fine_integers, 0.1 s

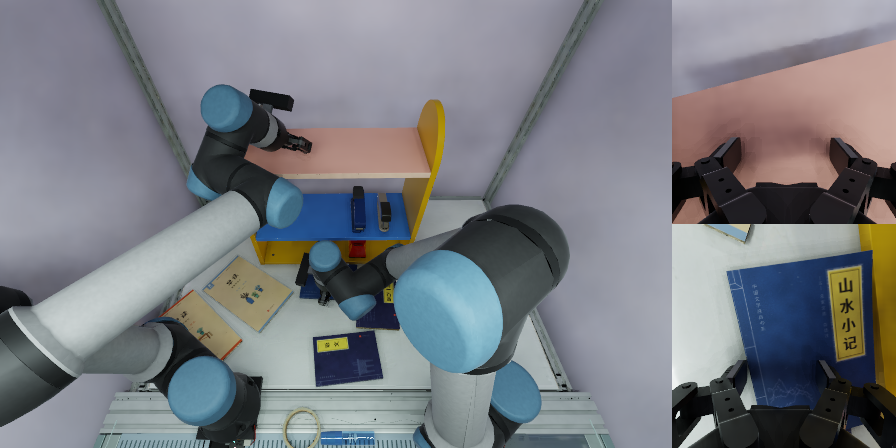R 325 62 26, 21 -1 -98, 95 -23 20, 62. L 519 152 432, 65 -23 -73, -34 -94 0, 78. Camera -133 32 898, 64 1 -77, 0 -100 -1
32465,6222,2629,23535,18573,2421,6220,51854,15249,43213,27648,-4778,10989,7821

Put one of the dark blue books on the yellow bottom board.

32664,5715,2551,23587,18557,2506,6217,51768,15240,42308,27797,-4867,10744,7829
